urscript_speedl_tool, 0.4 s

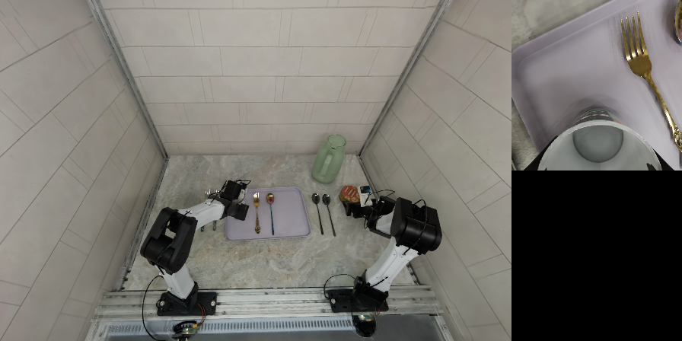R 483 870 540, -15 51 85, -98 0 -18, 92. L -70 845 481, 20 87 45, 91 -1 -41, 64. Camera 891, 1 76 65, 100 -1 0

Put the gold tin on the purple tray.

speedl(in_tool([0.000, 0.000, 0.000, 0.00, 0.00, 0.00]), a=5) # right
rq_move(28) # right
speedl(in_tool([-0.001, 0.001, 0.001, 0.01, 0.02, 0.00]), a=5) # left
rq_move(1) # left
